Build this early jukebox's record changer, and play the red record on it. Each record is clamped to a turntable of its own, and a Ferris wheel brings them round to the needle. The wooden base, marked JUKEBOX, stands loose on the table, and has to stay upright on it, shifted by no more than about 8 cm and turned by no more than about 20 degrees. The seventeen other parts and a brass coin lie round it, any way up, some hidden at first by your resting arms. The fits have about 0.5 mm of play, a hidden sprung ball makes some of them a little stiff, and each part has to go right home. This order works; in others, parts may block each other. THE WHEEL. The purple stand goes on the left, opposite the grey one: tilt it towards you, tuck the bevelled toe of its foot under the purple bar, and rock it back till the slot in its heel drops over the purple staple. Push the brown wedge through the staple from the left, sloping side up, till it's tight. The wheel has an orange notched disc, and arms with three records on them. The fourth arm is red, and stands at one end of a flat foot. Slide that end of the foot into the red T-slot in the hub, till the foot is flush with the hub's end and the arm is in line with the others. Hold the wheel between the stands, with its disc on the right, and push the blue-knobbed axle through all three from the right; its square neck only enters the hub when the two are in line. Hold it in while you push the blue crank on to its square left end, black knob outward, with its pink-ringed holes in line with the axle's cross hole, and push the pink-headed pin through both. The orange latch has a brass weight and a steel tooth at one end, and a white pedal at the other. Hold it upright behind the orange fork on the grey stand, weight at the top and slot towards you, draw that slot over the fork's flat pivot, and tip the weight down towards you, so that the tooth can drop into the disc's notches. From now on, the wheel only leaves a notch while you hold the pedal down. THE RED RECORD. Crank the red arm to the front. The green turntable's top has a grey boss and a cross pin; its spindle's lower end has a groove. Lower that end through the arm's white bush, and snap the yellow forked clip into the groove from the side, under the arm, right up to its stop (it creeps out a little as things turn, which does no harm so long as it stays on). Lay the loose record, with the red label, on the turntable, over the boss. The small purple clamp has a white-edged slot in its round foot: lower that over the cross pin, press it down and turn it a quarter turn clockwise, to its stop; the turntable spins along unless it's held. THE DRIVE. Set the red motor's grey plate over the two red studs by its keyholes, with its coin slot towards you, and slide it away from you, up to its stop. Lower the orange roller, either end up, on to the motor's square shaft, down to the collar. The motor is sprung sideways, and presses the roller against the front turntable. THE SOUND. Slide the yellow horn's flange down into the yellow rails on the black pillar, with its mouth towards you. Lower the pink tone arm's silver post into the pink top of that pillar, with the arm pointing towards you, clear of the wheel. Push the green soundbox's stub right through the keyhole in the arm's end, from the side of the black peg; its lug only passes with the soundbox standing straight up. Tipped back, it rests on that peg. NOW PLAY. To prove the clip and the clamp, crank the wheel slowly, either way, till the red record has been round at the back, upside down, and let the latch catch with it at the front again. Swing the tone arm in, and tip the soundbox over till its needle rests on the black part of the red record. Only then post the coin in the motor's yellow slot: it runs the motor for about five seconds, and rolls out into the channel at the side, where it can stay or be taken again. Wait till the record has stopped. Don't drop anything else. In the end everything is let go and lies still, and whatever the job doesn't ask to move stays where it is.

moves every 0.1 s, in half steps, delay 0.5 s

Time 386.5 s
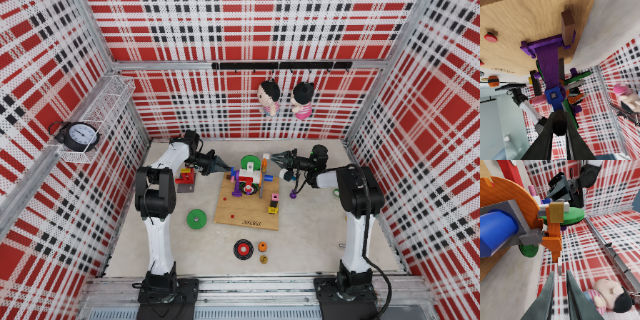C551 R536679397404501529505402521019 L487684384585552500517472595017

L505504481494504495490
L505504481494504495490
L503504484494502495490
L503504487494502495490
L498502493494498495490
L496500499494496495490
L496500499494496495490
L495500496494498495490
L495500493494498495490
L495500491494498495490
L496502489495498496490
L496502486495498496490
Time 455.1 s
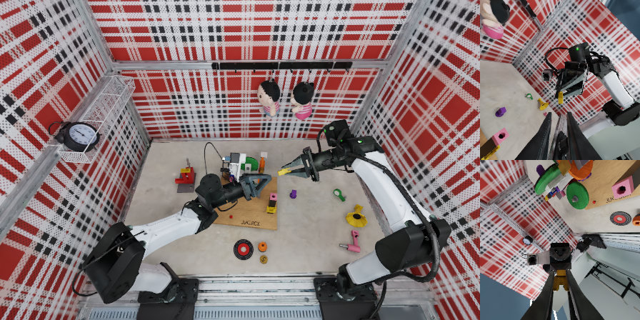C551 R536640348411546504532568434019 L524642345593488536518429432024

L529496509
L537496512497500503500
L534512518495498506500
L523524519494498508500
L520530519494498508500
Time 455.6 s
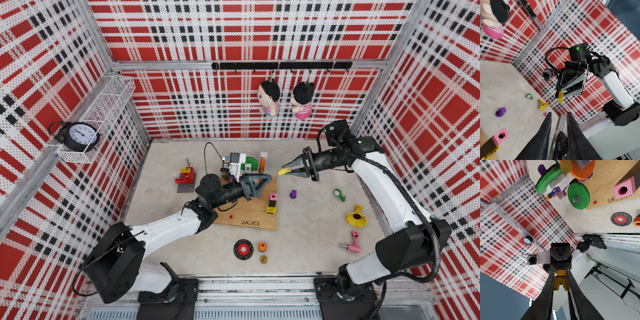C551 R536640349411546504532568435019 L524642345593488536517429431024

L520532517492498506500
L523528516492498506500
L524526515494498508500
L523522516495498506500
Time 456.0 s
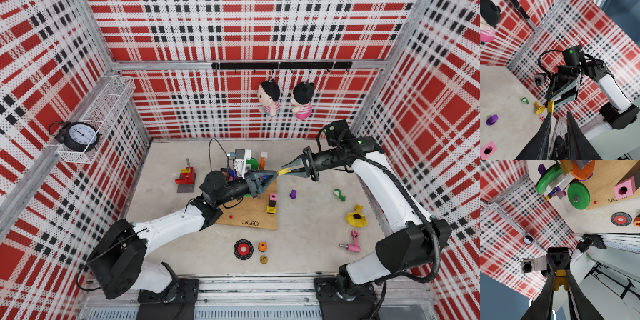C551 R536640349411546504532569435019 L528637345593485534515431430024

L523522513495500506500
R497500495 L520522511496500505500
R494500492 L518520507496500505500
R492498491 L516520506
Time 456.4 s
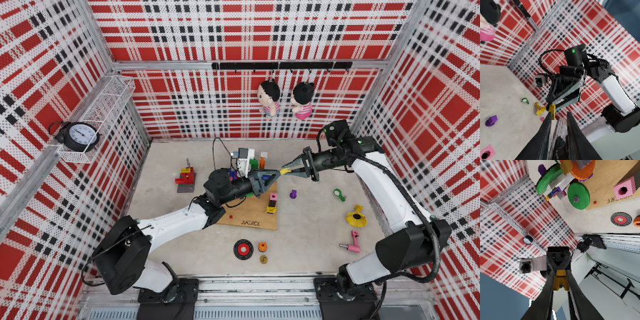C551 R536640349411546504532569435019 L530638346593486535516430430024

R493498489496496502490 L516518506
R493498489496496502490 L516518506
R493498489496496502490 L516518506
R492498488496496502490 L515518504
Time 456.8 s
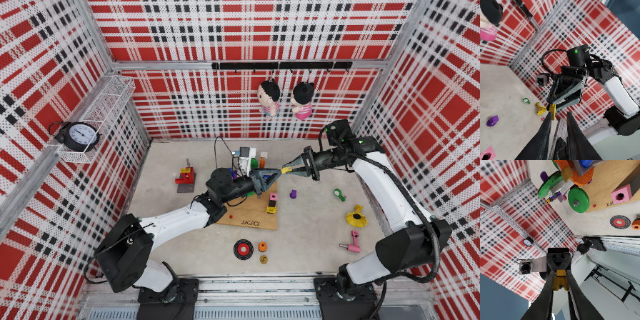C551 R537641350412547506532569435019 L531638348593488536517430431024

R492498488495496503490 L515518504
R492498488495496503490 L519522505
R492498488495496503490 L522524505
R492498488495496503490 L523528506
R490496487496494505490 L525530505
R489494485495494506490 L522528505
R487494484495492506490 L520526504
R486492483495492506490 L519524502496502505500
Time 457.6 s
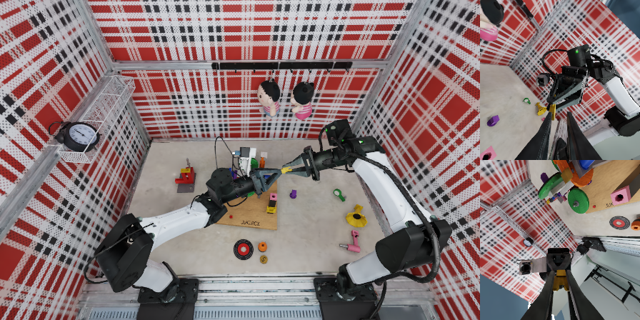C551 R537641350412547507532569435019 L532639348592488536518430431024

R486492483495492506490 L519524502496504505500
R486492483494492508490 L519524502496504505500
R486492483494492508490 L519524502496504505500
R486492483494492508490 L519524502496504505500
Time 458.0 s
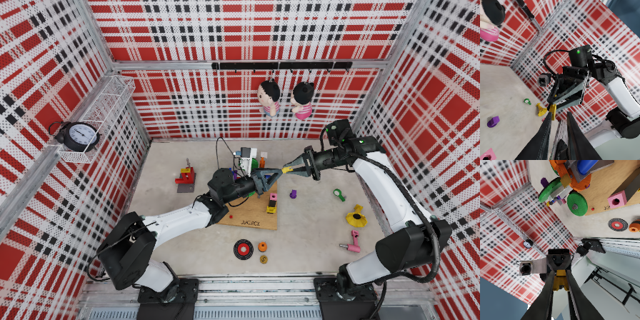C551 R538642351413549508533569435019 L532639349592487537518430431024

R486492483494492508490 L519524502496504505500
R486492483494492508490 L519524502496504505476
R486492483494492508490 L517524501496504505476
R484494484494492508490 L519516495499506502491
R483494483494492508490 L519512490500508500500
R484494484494492508490 L518512491500508500500
R483494483494492508490 L518512491499508502500
R483494483494492508490 L519512490499508502500
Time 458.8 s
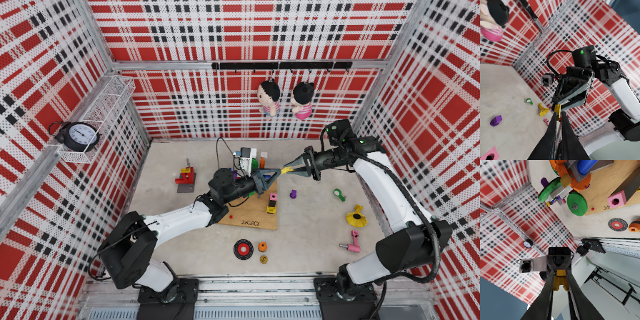C551 R538642351413549508533569435019 L532641350591489539520429433004

R483494483494492508490 L518512491499508502500
R483494483494492508490 L518512491499508502500
R483494483494492508490 L518512491499508502500
R483494483494492508490 L519512490499508502500
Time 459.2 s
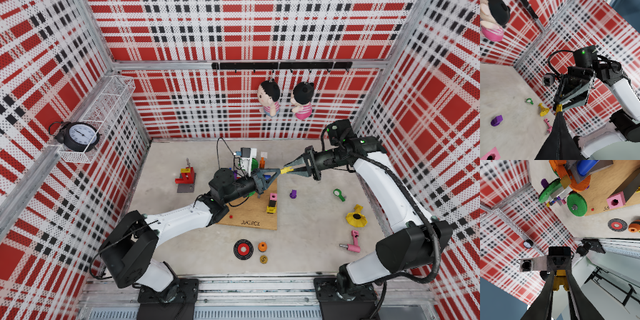C551 R538642351413549508532569435019 L532641350591489539520429433000

R483494483494492508490 L519512490499508502500
R483494483494492508490 L518512491499508502500
R483494483494492508490 L519512490499508502500
R483494483494492508490 L511508493499504502500
R483494483494492508490 L504506495
R483494483494492508490 L500506497500502500500
R483494483494492508490 L494506498500504500530
R483494483494492508490 L490506497501504498530
R484494484495492506490 L488510493504510495520
R498500499 L487516494504512495500
R506504508 L488524495500510497500
R508504509 L490532502496506499500
R506504508 L492536506493502502500
R506504508 L492536509492500504500
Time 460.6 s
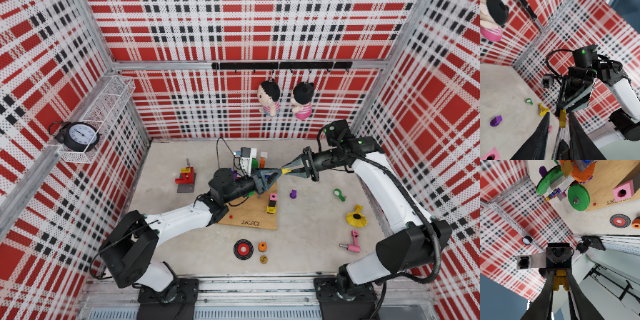C551 R535640347411545503533569436019 L532640349592487537518430431029

R504504508 L491536511491500505500
R502504507 L490538512491498505500
R501504506 L493534512492498504500
R502504504 L498522506493500502500
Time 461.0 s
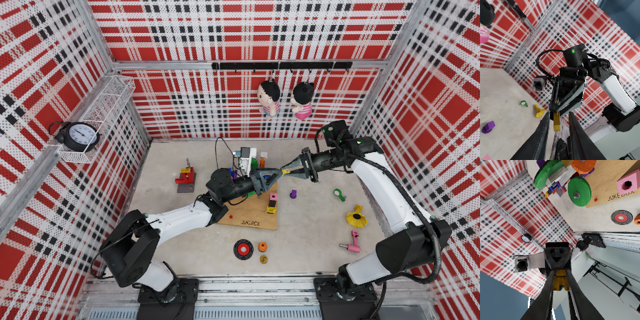C551 R535640347411545502533569436019 L532638347593483532512432427029

R502504504 L499508502
R502502504
R500502503
hold
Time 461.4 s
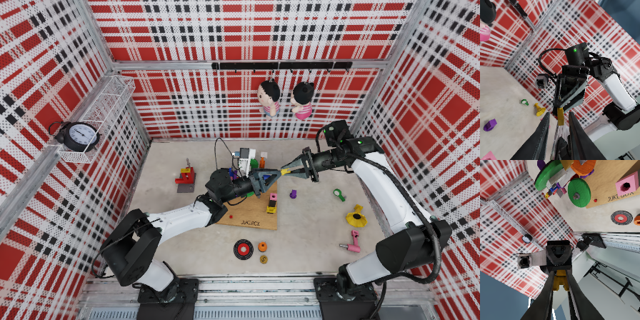C551 R535640347411545503533569435019 L531641348593484532513431428029

hold
hold
hold
L504494495502498501500
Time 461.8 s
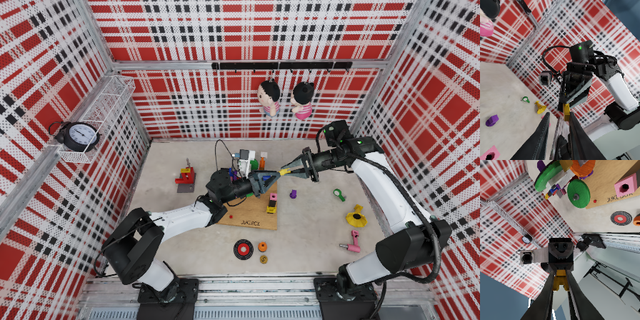C551 R536640348411546503533569435019 L531643349594486532513430430029

L509492492
L509490492
L508488494500496503500
L512484489501494506500
L513480487502494504500
L513472487503492505500
L508470494506494502500
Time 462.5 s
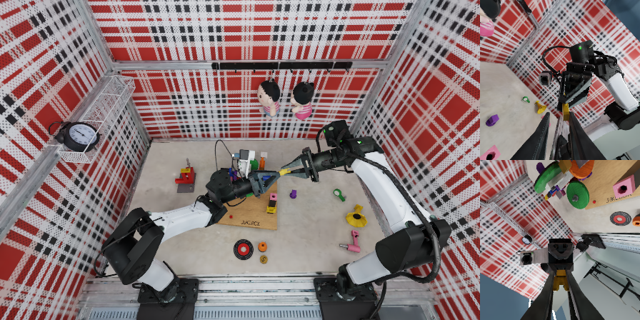C551 R536641348411546503533568435019 L531643349594486532513430430029

L504468495507494501500
L503468497508496499500
L503468497507496498500
L502468494507498498500
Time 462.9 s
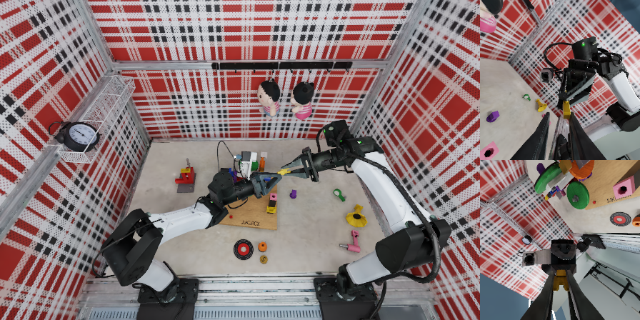C551 R536641348411546504533568435019 L533645347593489534516428432029

L502466494507498498500
L502470494507500498500
L501480496
L501494498
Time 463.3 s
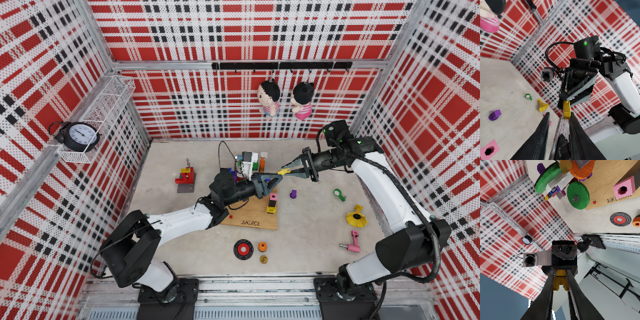C551 R536641348411546504533569435019 L533645347593491536518428433029

L502506501
L502504501
hold
hold
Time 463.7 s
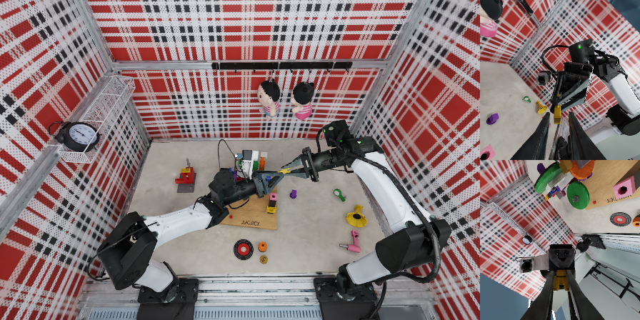C551 R536641348411546504533569435019 L533641347593488536518430431029

hold
hold
hold
hold
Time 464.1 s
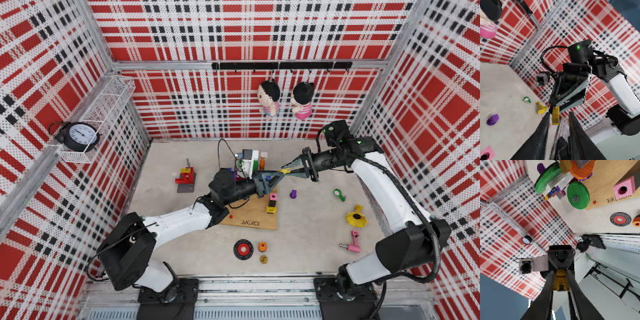C551 R536641348411546504533569435019 L533640347593489536518430431029

hold
L498504506500498500492
L497508510500498500492
L495508512
L498508509
L499508507
L499508507
L499508507
L499508507
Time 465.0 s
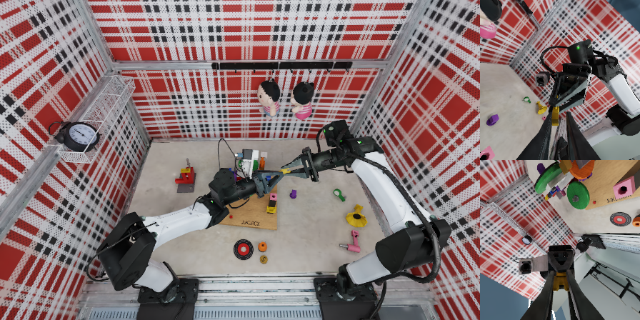C551 R536641348411546504533569435019 L533640347593489536518430431022

L499504504
hold
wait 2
L500502500500502500478
L500504500500502500478
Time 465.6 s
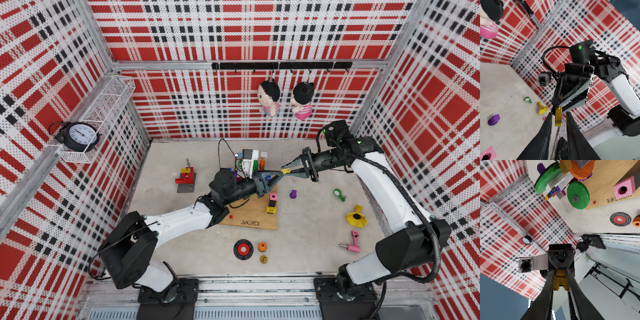C551 R536641348411546504533569435019 L533641348593489536519430431022

L501502498500502500493
L501504496499502502493
L501504496499502502493
L500504497
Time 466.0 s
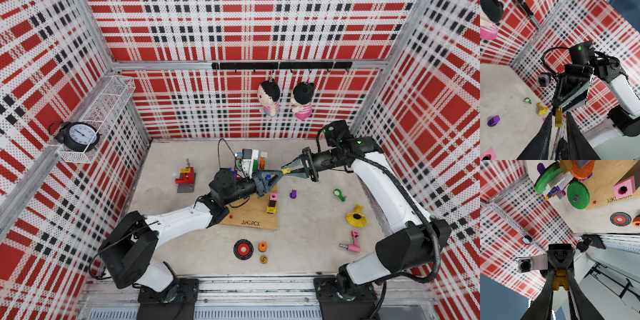C551 R536641348411546503533569435019 L533641348592488537519430431008

L501504496
L500504497
L500504497
L501504498
L501504498
L501504498
L501504498
hold
L501504498
L501504498
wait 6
R502502501498500499514
R502500501500500500512
R502500501500500500511
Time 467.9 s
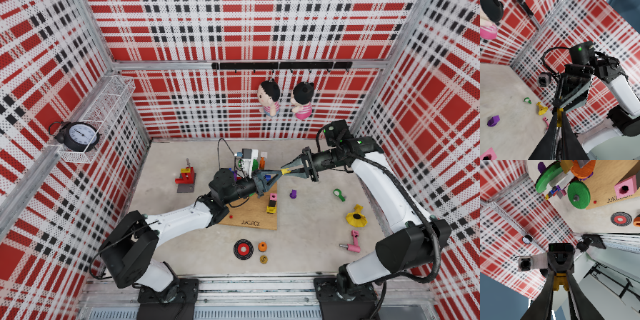C551 R536640348411546503533569435019 L533641348593488536518430431008

L498496506
R499500504 L496494507500494497493
R499500504 L496494507500494497493
R499500504 L496494507500494497493
R499500504 L498494506500496497493
R499500504 L497494503
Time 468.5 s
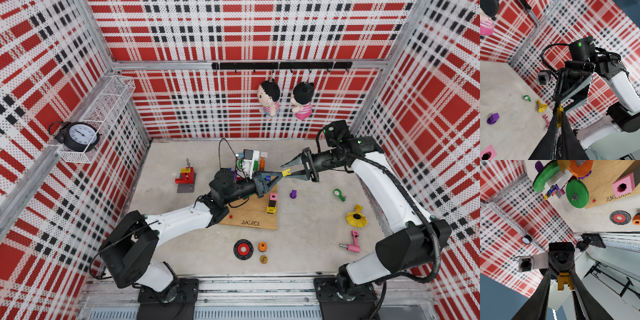C551 R536641348411546503533568434030 L534642347594490533517430430008

L499494502
L500494500
L498496499
L498496499
L498496499
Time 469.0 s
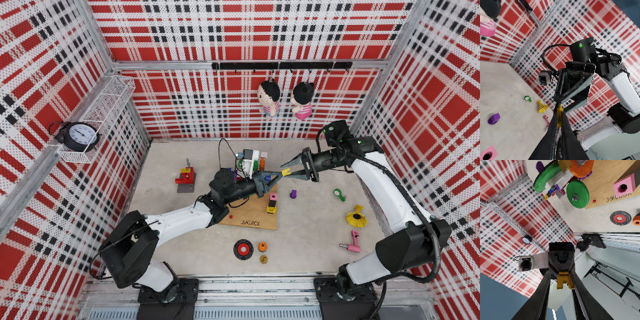C551 R536640348411546503533568435030 L533642347593490535518430431008

L498496499
L500496497
hold
hold
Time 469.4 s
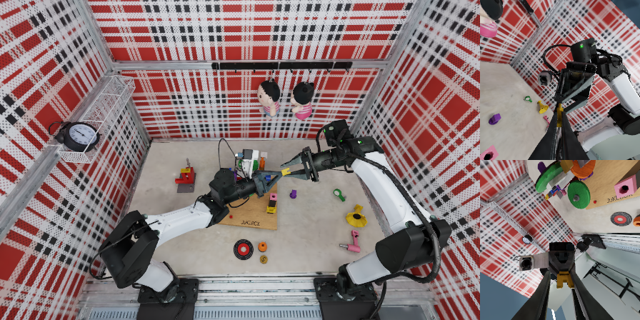C551 R536640348411546503533569435030 L533642348593490535519430431008

hold
hold
hold
L489518514494500498493
L480536528488502498493
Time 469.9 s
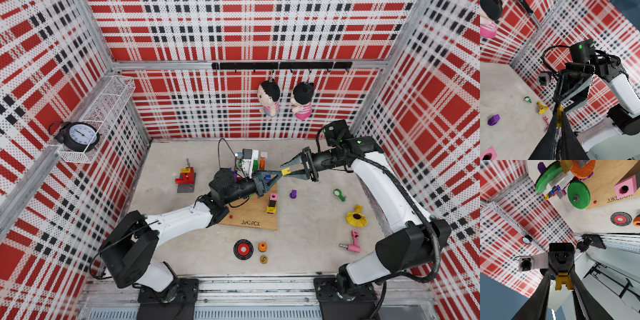C551 R536640348411546503533569435030 L533641348593489535518430431008

L466556542481504498493
L461568548476508498493
L458572541471512497493
L471550523480512496493
R511496499 L469546516480514496493
R523490501 L463546514478514495493
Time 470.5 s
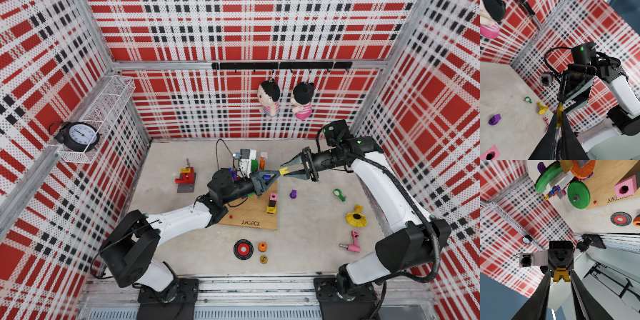C551 R536640348411546503533569435030 L531643350592488536518428433008

R533484501 L451558522475514495493
R527484496 L460552517478512495493
R524482486 L461552509477512497493
R525480482495498503500 L455548504477514494493
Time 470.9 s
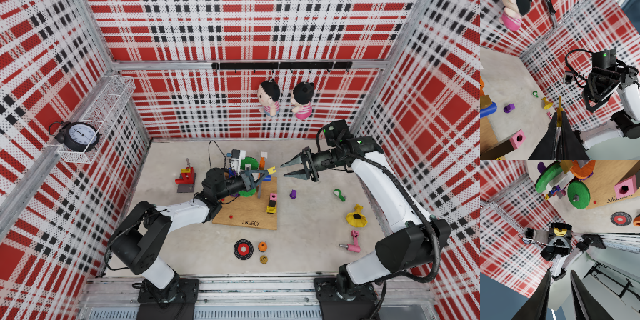C551 R536641348411546503533569435030 L524654358593493537517420443008

R528476484 L444554508474512494493
R520480485 L438562509471512494493
R508486484496496505500 L439564502470514496493
R500492484496496505500 L458542494478514495493
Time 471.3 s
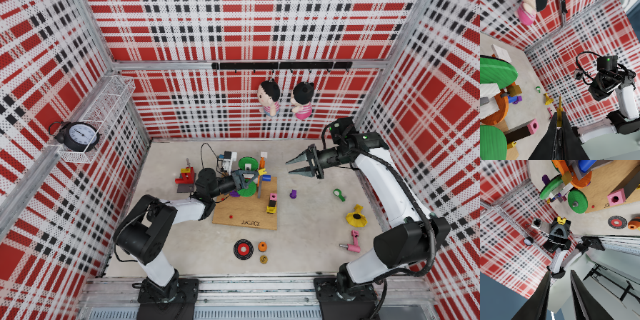C551 R540639350412547505533569436030 L516662362593495536513413453008

R497492487496496505500 L461538488480512496493
R498492490 L459536487478512495493
R498490493 L455542489478510495493
R498492493 L455544492477508497493
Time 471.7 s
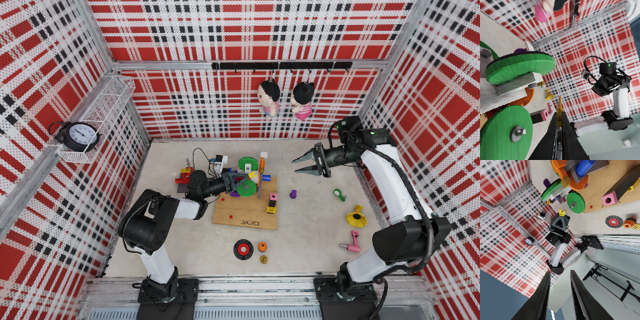C551 R545637350412547506533569435030 L507671365594497535510407465008

R498494496 L466536488481510498493
L471526484484510497493
L476524485487508497493
L477526487486508499493
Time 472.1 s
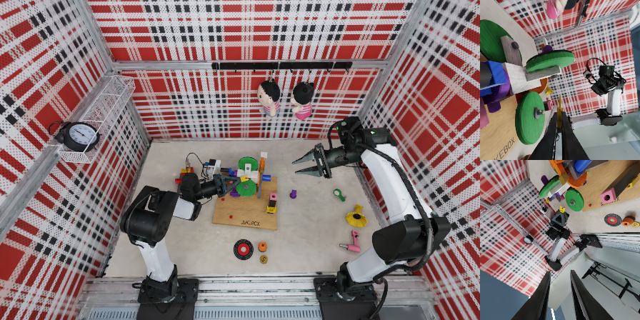C551 R545637349412547504533568435030 L499676365595498532506403475008

L480526489486506499493
L479524491487506500493
L480526489487506500493
L479526491486506499493
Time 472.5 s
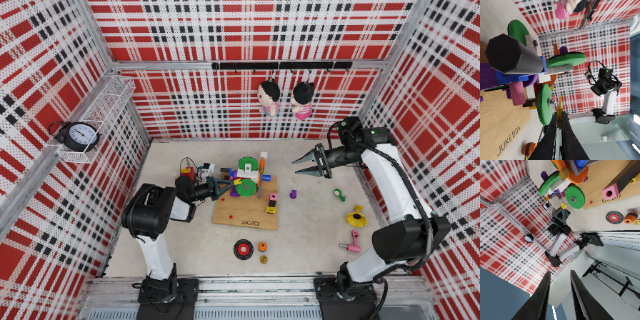C551 R544636348411546503533568435030 L493680364595499531504401483008

L480528489486504499493
L482530488488504498493
L485528487490504500493
L486528489492504501493
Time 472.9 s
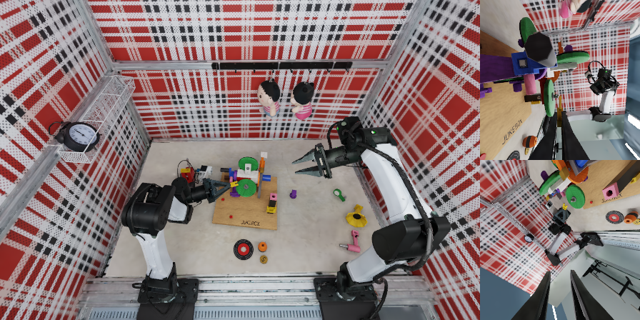C551 R544636348411546503533568435030 L490683363596499529503401488008

L498526490492506501493
L509530492493510499493
L518534497492512501493
L523534501493514499493
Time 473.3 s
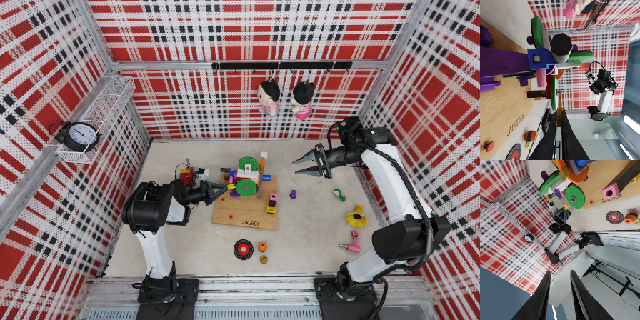C551 R544636348411546503533568435030 L487685362596499529502400493008

L530526504496516499493
L532524503496518499493
L528522500494516501493
L518514500497512500493
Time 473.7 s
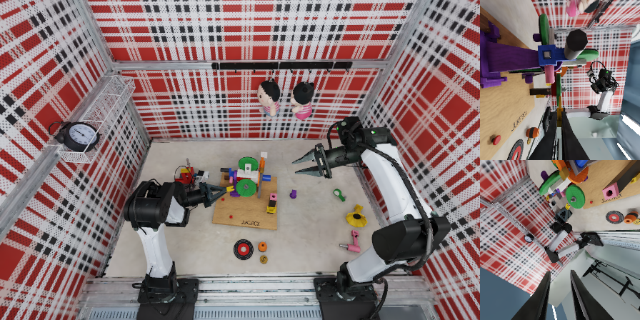C551 R544636348411546503533568435030 L486689361596500527501400495008

L518512500497508500493
L520514501494506501493
L522514502494506501493
L522514505494506501493
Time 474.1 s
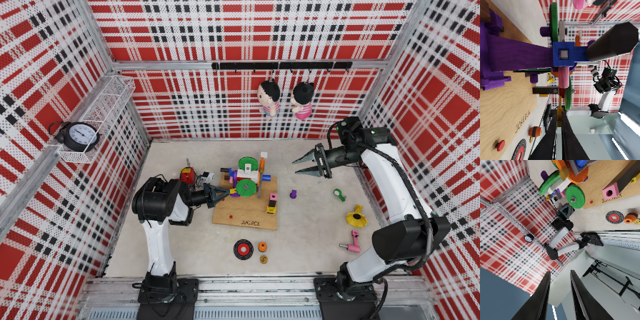C551 R544636348411546503533568435030 L490693362598500522501400498008

L522516508494504501493
L516516508494502501493
L511514506494502501493
L505512507
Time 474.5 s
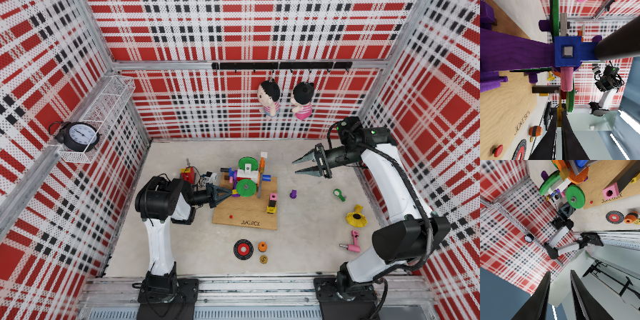C551 R544636348411546503533568435030 L492693361598500518501400498008

L505510507
L505510507
L505512507
L503510505
